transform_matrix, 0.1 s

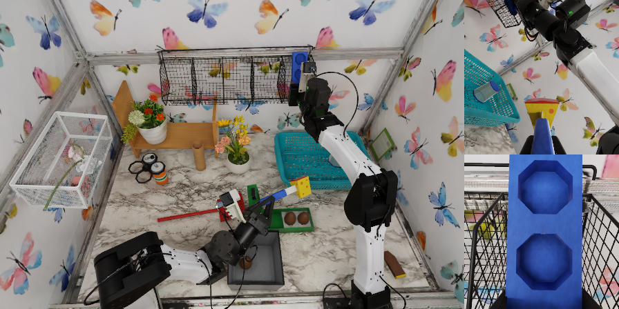R 642 -186 352, 100 0 -9, 0 -100 1, 50. L 236 -43 251, 73 -63 24, -50 -25 83, 14. Camera -132 63 886, 65 -1 -76, -2 -100 -1
right matrix: 0.093 0.004 0.996 0.642 0.009 -1.000 0.003 -0.186 0.996 0.009 -0.093 0.352; gripper: 0.050
left matrix: 0.464 -0.495 0.734 0.236 0.731 -0.253 -0.633 -0.043 0.500 0.831 0.245 0.251; gripper: 0.014

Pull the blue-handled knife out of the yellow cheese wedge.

right matrix: 0.097 -0.003 0.995 0.644 0.004 -1.000 -0.003 -0.185 0.995 0.004 -0.097 0.346; gripper: 0.008
left gripper: 0.000
